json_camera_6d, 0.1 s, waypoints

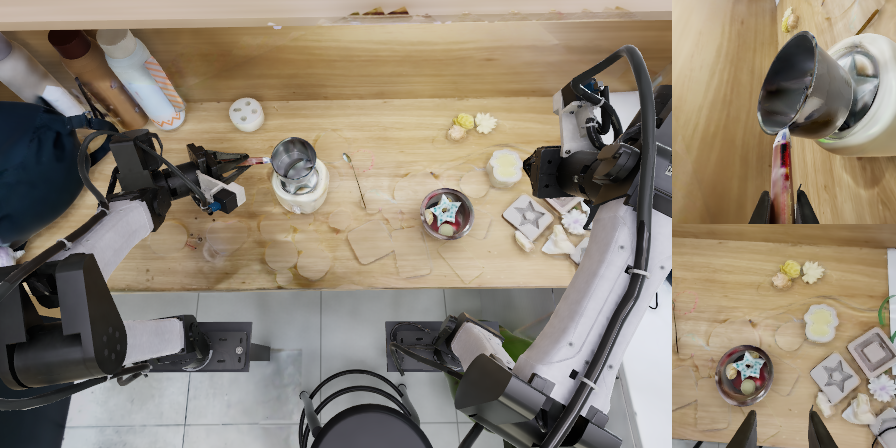R 306 -89 582, -3 -27 96, 100 -7 2, 29. L -177 -118 737, 83 -35 44, -2 76 64, 13. Camera 796, -1 -34 -94
{"right": {"position": [0.306, -0.089, 0.582], "rotation": [-0.060, -0.960, -0.273, 0.998, -0.067, 0.016], "gripper": 0.029}, "left": {"position": [-0.177, -0.118, 0.737], "rotation": [0.562, 0.542, -0.624, -0.022, 0.764, 0.644], "gripper": 0.013}}

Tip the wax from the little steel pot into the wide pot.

{"right": {"position": [0.306, -0.090, 0.582], "rotation": [-0.062, -0.960, -0.272, 0.998, -0.068, 0.014], "gripper": 0.030}, "left": {"position": [-0.173, -0.108, 0.753], "rotation": [0.511, 0.513, -0.690, 0.011, 0.799, 0.602], "gripper": 0.000}}
